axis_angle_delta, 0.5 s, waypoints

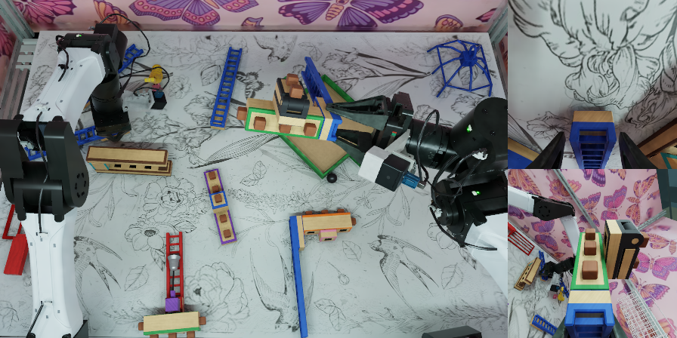R 296 -100 355, 25 97 5, 53 -18 83, 31. L 473 308 23, -5 17 -98, -95 -30 0, 53. Camera 3 2 866, 40 0 -92, 0 -100 0

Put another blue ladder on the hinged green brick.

right position: 0.0 0.0 0.0; gripper: 0.0
left position: -0.1 0.0 -0.1; rotation: 0.01 1.00 0.09 0.5; gripper: 0.0
